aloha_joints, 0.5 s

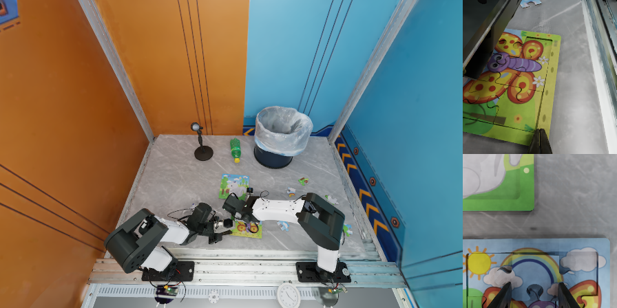R joints 61 109 66 -38 23 66, 234 -18 26, 41 -6 -91, -13 -99 1, 40. L joints -37 84 11 25 38 34, 149 65 19, 6 -81 -58, -100 -7 0, 0. Camera -122 48 897, 64 1 -77, 1 -100 -1
[-0.643, 1.461, 0.199, 0.432, 0.655, 0.600, 0.00, 1.062, 1.907, 1.158, -0.657, 0.396, 1.161, 0.43]

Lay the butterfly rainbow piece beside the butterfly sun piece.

[-0.647, 1.465, 0.195, 0.379, 0.630, 0.593, 0.00, 1.062, 1.912, 1.148, -0.641, 0.393, 1.162, 0.39]
